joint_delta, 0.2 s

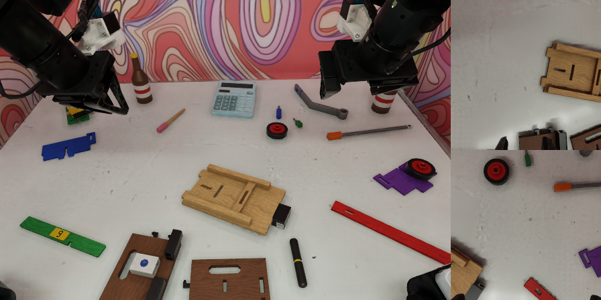R joints 18 76 81 -67 7 11, 297 -230 233, 47 3 -88, 8 -100 1, 81. L joints -29 75 81 -68 4 -14, 259 150 235, 36 -29 -89, -31 -94 18, 24. Camera -127 -34 495, 74 2 -68, 0 -100 -3

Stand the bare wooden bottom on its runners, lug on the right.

R505457429530464426485 L533506487518636608501
